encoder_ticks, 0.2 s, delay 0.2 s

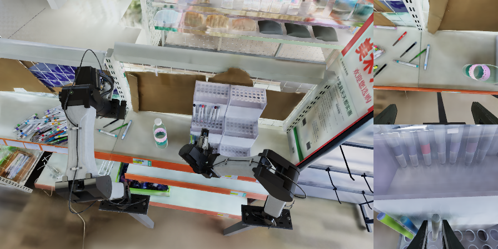R joints 66 105 56 -1 55 50, 292 -3 95, 90 -1 -43, -5 -100 -8, 19. L joints 13 77 99 -85 5 11, 272 356 302, 46 1 -89, 0 -100 0, 92. Camera -157 44 926, 54 3 -84, 9 -100 2
2795,3238,2680,2034,2679,2612,19,2196,2924,3172,1080,2110,2178,92

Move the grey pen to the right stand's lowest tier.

2791,3243,2677,2029,2663,2612,19,2196,2924,3172,1080,2110,2178,92
